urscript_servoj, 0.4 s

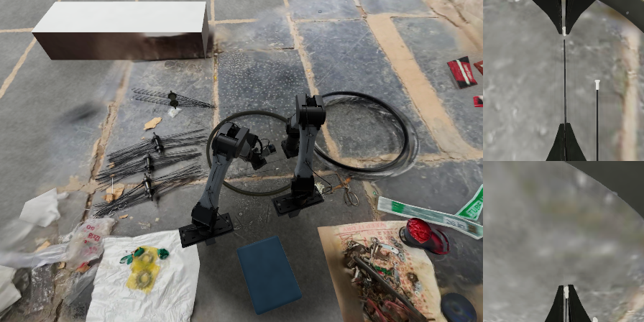R joints -21 127 55 -18 0 69, 292 -310 22, -1 0 -100, -100 0 1, 7. L joints -42 141 70 10 28 40, 293 -174 26, 0 -64 -77, -100 0 0, 3. Camera -344 167 1143, 52 -17 -84, -32 -95 0
servoj([-0.3586, 2.2245, 0.9685, -0.3218, 0.0012, 1.2105]) # right
rq_move(236) # right
servoj([-0.7366, 2.4647, 1.2178, 0.1831, 0.4925, 0.7039]) # left
rq_move(247) # left

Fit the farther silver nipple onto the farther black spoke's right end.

servoj([-0.3526, 2.2262, 0.9594, -0.3062, 0.0007, 1.2151]) # right
rq_move(254) # right
rq_move(255) # left
